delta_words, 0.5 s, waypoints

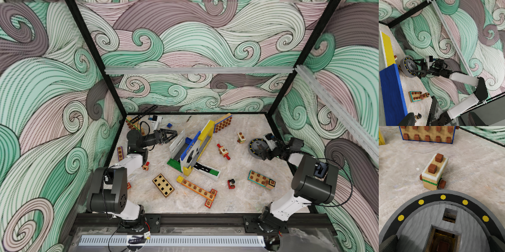R 435 794 505, -44 55 71, 82 -9 57, 90. L -78 590 452, 97 -8 25, 4 -88 -47, 53. Camera 876, -1 76 65, 100 1 0

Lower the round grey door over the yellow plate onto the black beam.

R left 1 down 10 away 1 tipaway 0 close 41 L right 0 open 1
